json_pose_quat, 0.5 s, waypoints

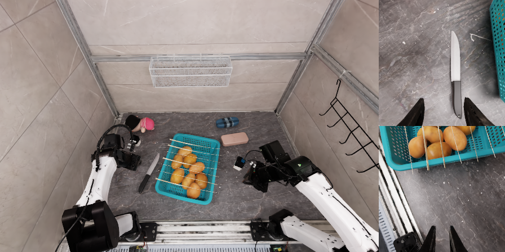R 158 -176 195, 19 44 -88, 91 -41 -1, 18. L 279 325 143, 42 -16 -89, -34 -94 1, 48. Camera -133 54 883, 65 1 -76, 0 -100 -1
{"right": {"position": [0.158, -0.176, 0.195], "rotation": [0.140, -0.814, -0.524, -0.207], "gripper": 0.018}, "left": {"position": [0.279, 0.325, 0.143], "rotation": [0.046, 0.958, -0.166, 0.228], "gripper": 0.048}}

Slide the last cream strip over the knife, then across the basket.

{"right": {"rotation": [0.140, -0.814, -0.524, -0.206]}, "left": {"position": [0.280, 0.326, 0.146], "rotation": [0.046, 0.957, -0.166, 0.232]}}
